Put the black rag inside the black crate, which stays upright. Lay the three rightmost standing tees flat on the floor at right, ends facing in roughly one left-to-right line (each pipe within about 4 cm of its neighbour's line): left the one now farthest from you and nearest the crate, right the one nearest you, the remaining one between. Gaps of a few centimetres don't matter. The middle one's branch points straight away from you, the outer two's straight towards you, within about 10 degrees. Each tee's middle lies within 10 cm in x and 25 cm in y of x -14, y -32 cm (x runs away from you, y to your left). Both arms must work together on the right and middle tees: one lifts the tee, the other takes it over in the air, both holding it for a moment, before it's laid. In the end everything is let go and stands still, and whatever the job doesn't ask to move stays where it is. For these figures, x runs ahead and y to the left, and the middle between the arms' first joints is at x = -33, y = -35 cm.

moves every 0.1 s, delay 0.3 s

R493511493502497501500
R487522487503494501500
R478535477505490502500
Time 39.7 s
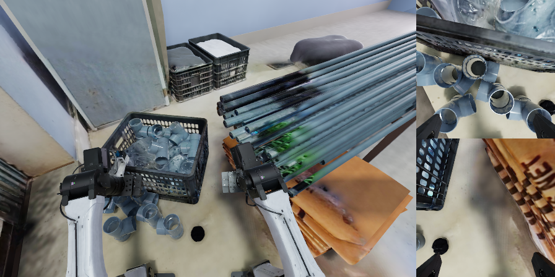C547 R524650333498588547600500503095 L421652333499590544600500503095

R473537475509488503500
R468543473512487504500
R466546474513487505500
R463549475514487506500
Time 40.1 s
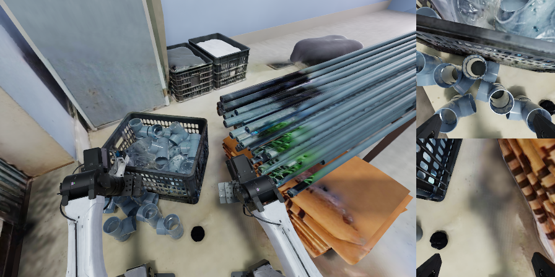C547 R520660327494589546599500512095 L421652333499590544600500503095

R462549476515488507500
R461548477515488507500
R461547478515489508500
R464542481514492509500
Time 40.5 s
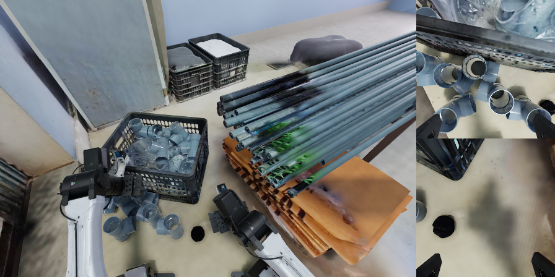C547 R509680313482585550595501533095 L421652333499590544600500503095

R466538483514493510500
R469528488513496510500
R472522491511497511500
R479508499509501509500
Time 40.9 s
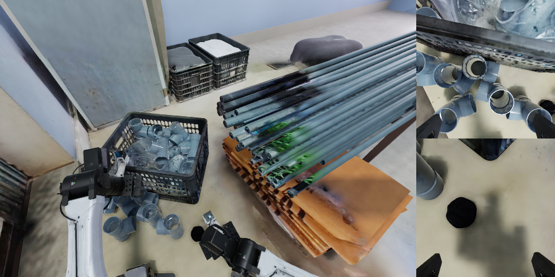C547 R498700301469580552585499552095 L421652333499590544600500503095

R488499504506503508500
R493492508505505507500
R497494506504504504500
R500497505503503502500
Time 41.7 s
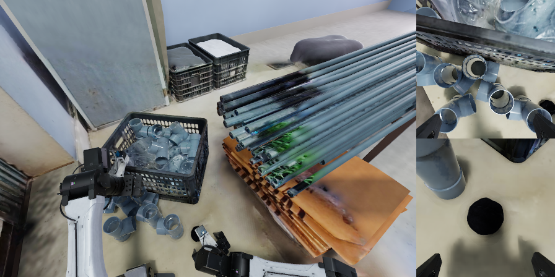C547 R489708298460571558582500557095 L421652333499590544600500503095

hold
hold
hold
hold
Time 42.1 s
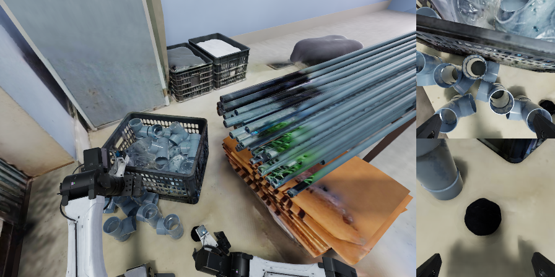C547 R490708298461571559583500556095 L421652333499590544600500503095

hold
R493507507
R487515514
R480522521
R476528524
R472522522500496503500
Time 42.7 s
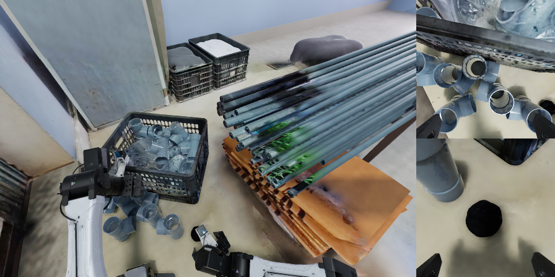C547 R489708299460570560584501555095 L421652333499590544600500503095

R471516520501495506500
R472507516502495508500
R477505513502495507500
R483502508501495505500
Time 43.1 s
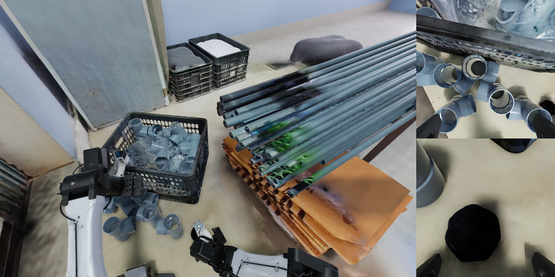C547 R487720306468574559585496552095 L421652333499590544600500503095

R488500504501496503500
R492499501500496502500
R495500500500497501500
R497501500
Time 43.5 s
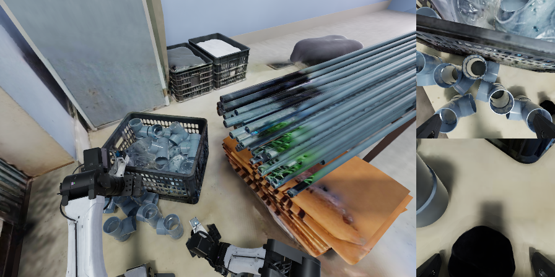C547 R482722310463571560585499553095 L421652333499590544600500503095

R497502499
R499503499
R499503499
hold
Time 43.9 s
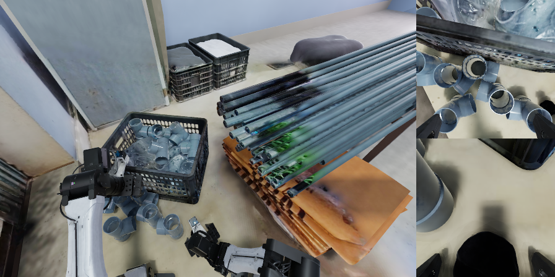C547 R480721311461570560584500555095 L421652333499590544600500503095

hold
hold
hold
R501500500500500500460
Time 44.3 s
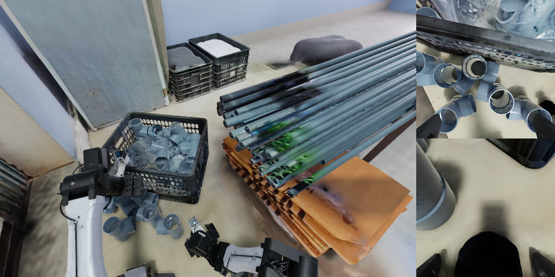C547 R480722310460570559583500556095 L421652333499590544600500503095

R501500500500500500460
R501500500500500500461
R501500500500500500479
R500500500500500500482
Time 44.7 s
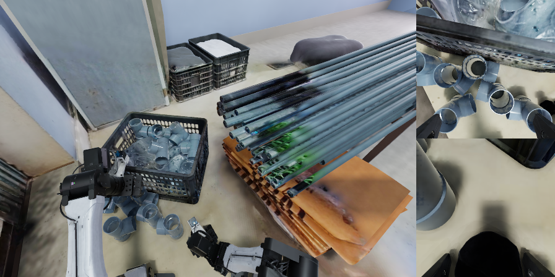C547 R480722310460570559583500556066 L421652333499590544600500503095

R500499500500500500482
R500499500500500500482
R503488496
R506476492
R509458494500502500490
R510448498499504499490
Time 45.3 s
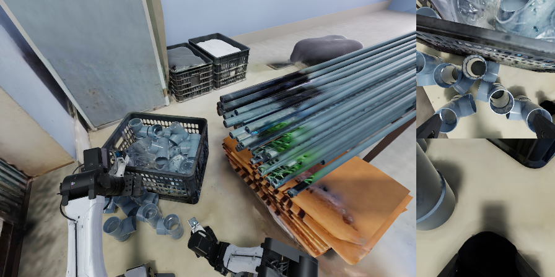C547 R480722310460571559583500556054 L421652333499590544600500503095

R513437508498507497490
R519434515497509494490
R525433521496511493490
R526433521496511492490
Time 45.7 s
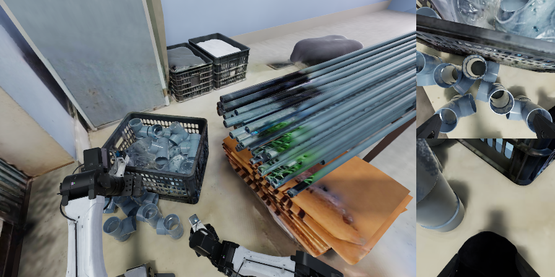C547 R480707310457567560583503556054 L421652333499590544600500503095

R524433521495510492490
R522433521495509493490
R518436525494509493490
R515438528494509493490
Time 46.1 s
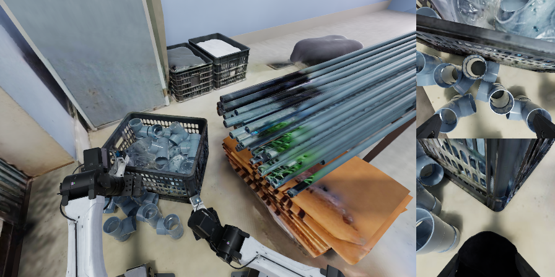C547 R484681319464566566589504545054 L421652333499590544600500503095

R505444536494508493490
R497450543495508494490
R483469551495506495490
R473485556495505495490
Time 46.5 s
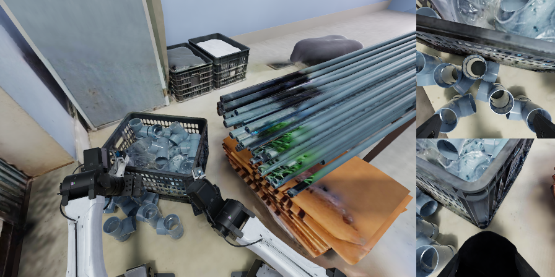C547 R487656331473568569594503533054 L421652333499590544600500503095

R464505558495503496490
R458516558496502497490
R457525557497501498490 L510510494499504500500
R456527557 L521519488499508500500
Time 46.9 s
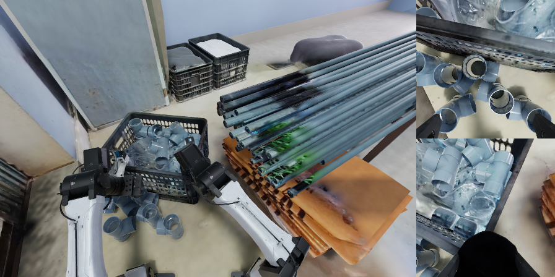C547 R480644351481570569597501525054 L421652333499590544600500503095

R461535555500501500490 L534530480499514500500
R464543553 L542532477501517501500
R475551543 L548536475502520501500
R480552538 L551540475502521501500
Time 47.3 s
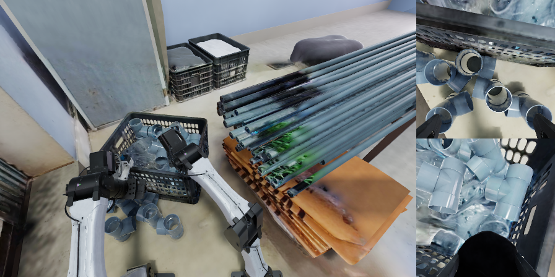C547 R465654372484572567597500523054 L425658330501592540600499498095

R487545529503500502490 L549540477502519501500
R487537526504500503490 L545538480502517500500
R488528522504500503490 L537531485503513500500
R489523518503499503490 L532526489503509499500
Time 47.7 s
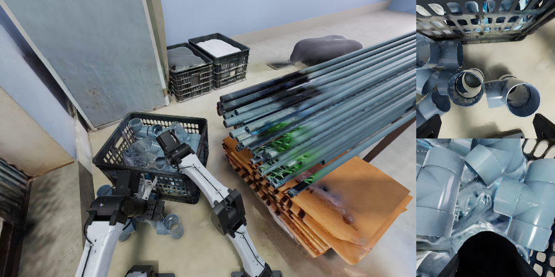C547 R459672384487575565597498522054 L442672319511593535596499473095

R492514513503499503490 L519512497504503499500
R494508508 L508502503504499499500
R495504506 L501496507504497499500
R495501504 L499496505503497499500
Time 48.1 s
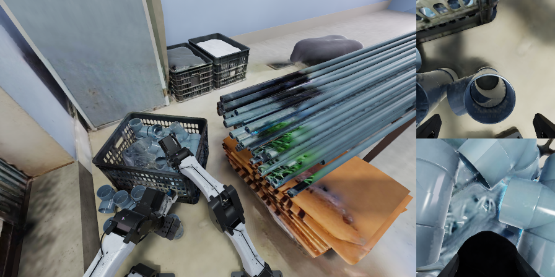C547 R457682389486574566598499522054 L455685311517594530589499454095

R496501503 L499496503503498500500
R496502502 L498497502502498500500
R497502502 L499497502
R497503501 L499498501
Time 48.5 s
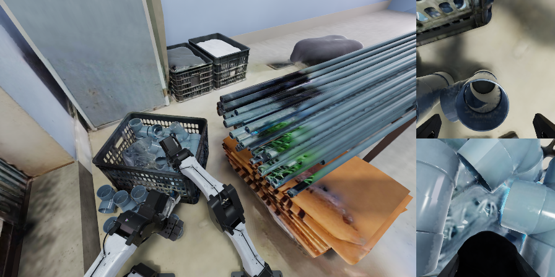C547 R457683391485573567597500522054 L457685312518593531589499454095

R498503501
hold
R499498501
R499497500
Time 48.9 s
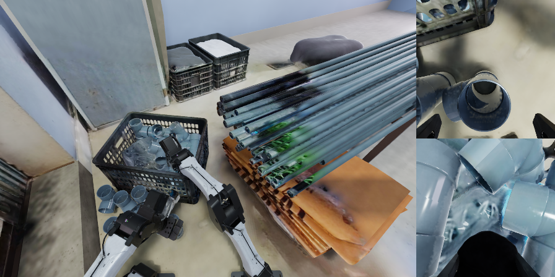C547 R456683391484572567597500523054 L456685312517593533589500455095

R500497500
R500497500
R500497500
R500497500
R500497500
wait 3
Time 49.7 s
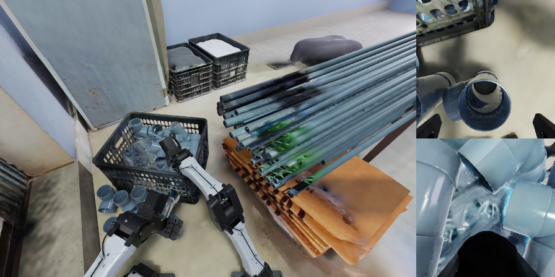C547 R456684391484572567597500523054 L456685312517593533589500455095

R501495498500500500517 L500508502
R502491497500501500517 L500517505
R503483493500501500513 L501527505
R504477489 L501533505
R507468483 L502528505
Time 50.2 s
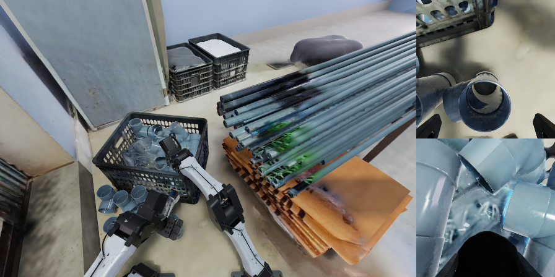C547 R456683391484572568597500523063 L456685312517593534589500455095

R508459479 L502521506
R508452475 L502513505
R510447473 L501509503
R510460477 L500507501
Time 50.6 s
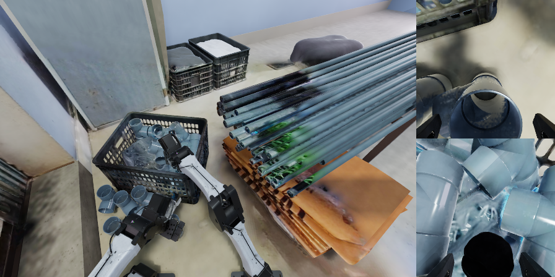C547 R456678391484572568597500523069 L456694313517593533590500456095

R511478482498502498500 L500507499
R511495486496502497500 L499507498
R509499489497502497500 L499507498
R507496492498502498500 L499506498
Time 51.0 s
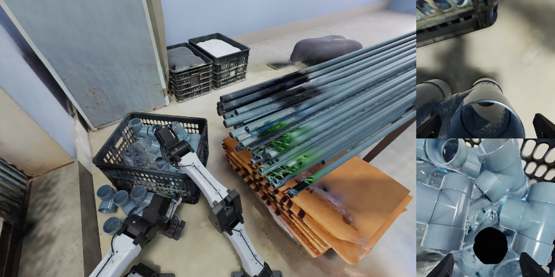C547 R456664387482570569597502524069 L457695315518592535590500456095

R506494493 L499504499
R504494495 L499502499
R502497496
R501497497
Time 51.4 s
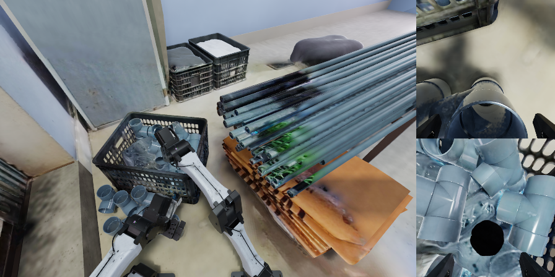C547 R457664385484573567597500523069 L457696314517593534590500456095

R501497498
R501496500
R501496500
R500497500
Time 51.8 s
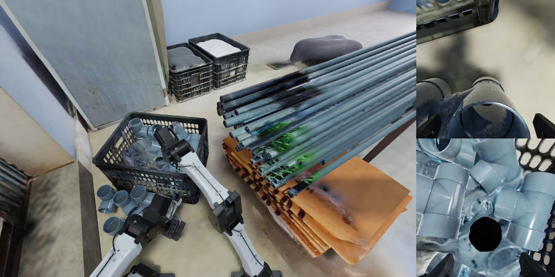C547 R458664383486573566598499522069 L457696314517593533590500455095

R500498500
hold
hold
hold
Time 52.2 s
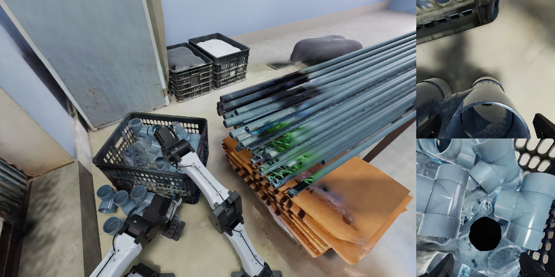C547 R458663383485573567598499522069 L457696314517593533589500455095

R499502501
R500502501
hold
R499502501
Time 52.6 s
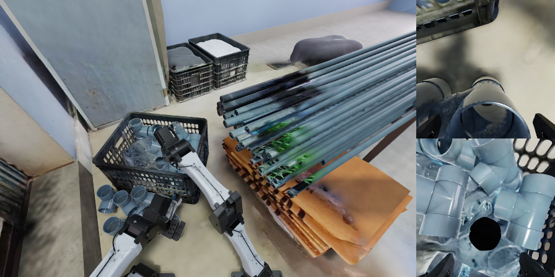C547 R458663383485573567598500522069 L457696314517593533589500455095

hold
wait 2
R500500501501500500526 L500500500500500499460
R500500501501500500526 L501500500500500499460
R500500500500500500513 L501500499500500500479
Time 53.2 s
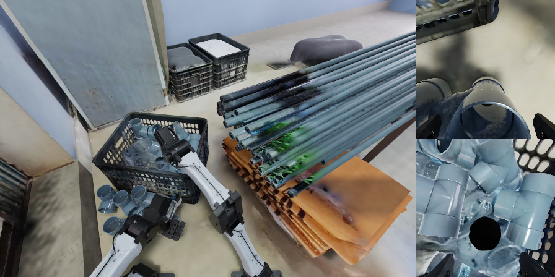C547 R458663383485573567598499522069 L456696314517593533589500455095

R500497500 L501500499500500500488
R500497500 L501500499500500500488
R500497500 L500500500500500500488
R506489491 L501495494
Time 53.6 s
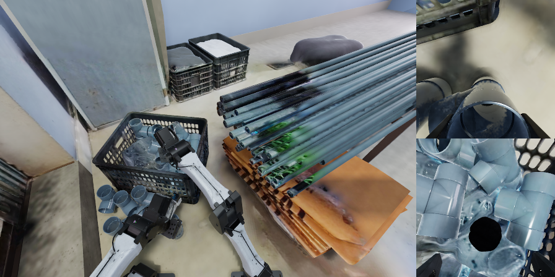C547 R458664383485573567598499522094 L456696314517593534590500456067

R511481483501500500500 L503490488
R519470471 L506483483498496497490
R523462462501500500500 L507478483496491494490
R528460456502498500500 L509477492492484490490
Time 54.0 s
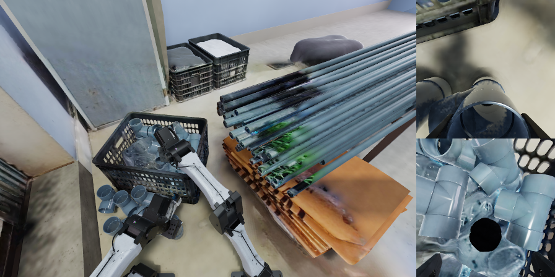C547 R459662383485572567598500522094 L456696313517593533589500455067

R533466451501497499500 L511479500489479486490
R540483448500493496500 L514484505485475482490
R543494448501489495500 L517488508483472479490
R545513451502482494500 L518489510482471477490
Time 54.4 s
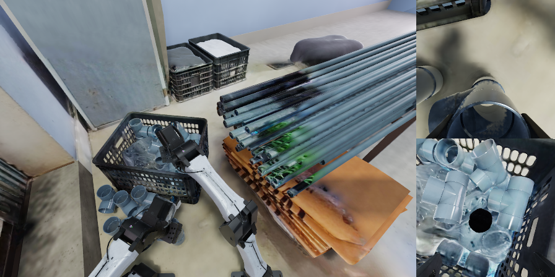C547 R466647371482569570597501523094 L459691308520593530592493462067

R542522457503476495500 L520487511482471476490
R539533463504472495500 L521484512482470475490
R532538466506468495500 L523484513482470475490
R524544464506464495500 L523484513482470474490
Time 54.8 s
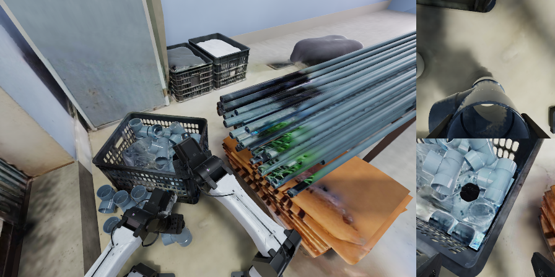C547 R483645352479569569595497532094 L462691310528594519596473490067

R519546462507461495500 L524484514482470474490
R511547459507458495500 L524482516483470474490
R506549456507456495500 L524481518483470474490
R497552455507455495500 L523481518484472475490
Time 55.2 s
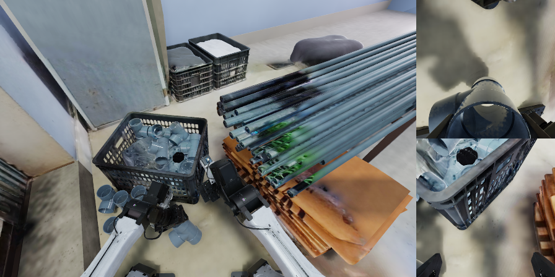C547 R500658338468569565584490553094 L466689312542590512586456525067

R492554455506456495500 L522482517484473475490
R485554461505459496500 L520484515486477478490
R481552467505463497500 L517487513487479480490
R475544482504472499500 L513492508490486485490
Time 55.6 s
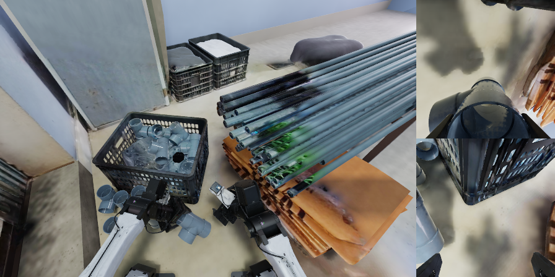C547 R508674325452569555561481577094 L471687316556582512564448556067

R472537495503481501500 L509494506494492490490
R472525504502488502500 L507493504497496493490
R475521508501493503500 L506494504498498494490
R485514506500497502500 L505494503499499495490
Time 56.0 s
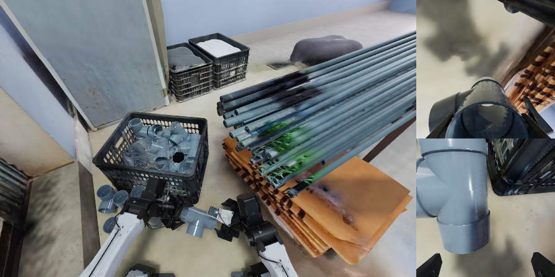C547 R504690316442570541534475591094 L475685319564575515545447572067

R492509503 L505495502499499495490
R496506501 L504496502500500496490
R497507498497500502500 L502497502
R498508496496499501500 L501499501
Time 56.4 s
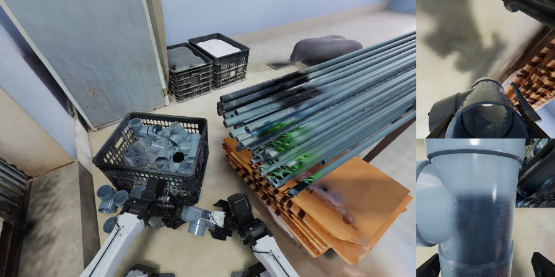C547 R498695318439569538526473593094 L475684319566574516541447574067

R498509495496499501500
R498509495496499501500
R498507495496499501500
R498503496497499501500
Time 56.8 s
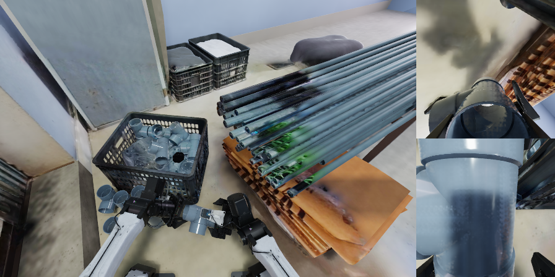C547 R498695320438568540527471592094 L476683319568571516539446574067

R498500498
R498500498
hold
hold
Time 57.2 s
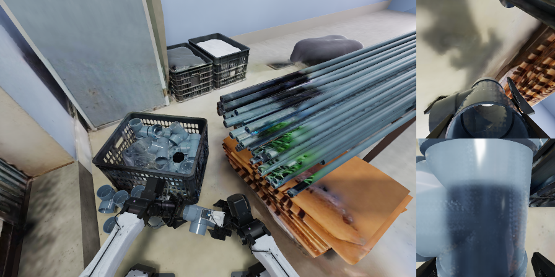C547 R497697319438569537527474593094 L476683320568571516539446574067

hold
hold
R501500500500500500460
R501500500500500500460
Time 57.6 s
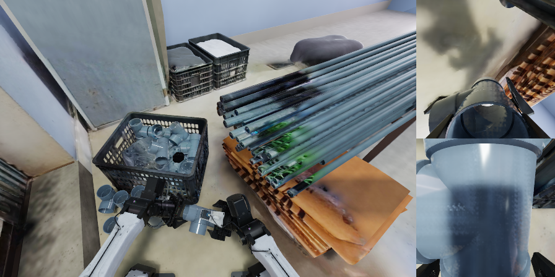C547 R497697318438569537527475593094 L476683320568571516539446574067

R501500500500500500479
R501499501501500500489
R501499501501500500489
R501500501501500500489
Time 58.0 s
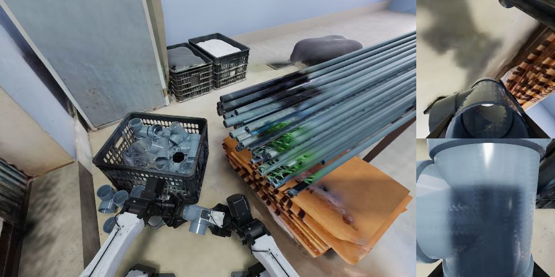C547 R497697318437569536527475593067 L476683320568571516539446574067

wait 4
L495496499499500501526
L489492499499500501526
R513502498498498495490 L479484497500500502518
R525503497495497490490 L473476496501501503500
R541506492491494484490 L474476488503506511500
